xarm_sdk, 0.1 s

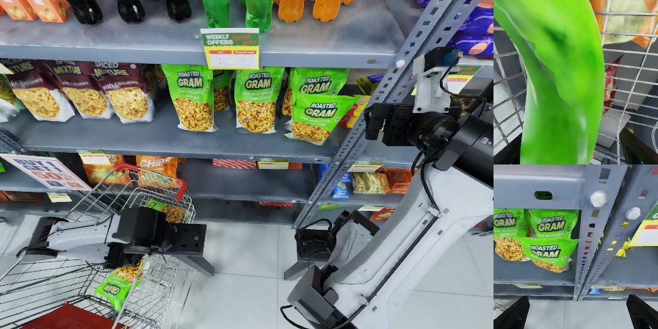R 190 -269 318, 85 0 -52, 2 -100 3, 95. L 131 373 -302, 87 -30 -38, 38 -8 92, 91. Camera -139 3 651, 51 2 -86, 5 -100 0
right.set_servo_cartesian([190.4, -268.9, 318.4, 177.1, -58.5, 3.7])
right.set_gripper_position(850)
left.set_servo_cartesian([131.4, 373.4, -302.4, 112.6, 2.4, 72.1])
left.set_gripper_position(815)

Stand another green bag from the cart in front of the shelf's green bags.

right.set_servo_cartesian([190.3, -268.8, 318.3, 177.2, -58.5, 3.6])
left.set_servo_cartesian([142.6, 382.7, -276.3, 111.1, 0.3, 71.7])
left.set_gripper_position(820)
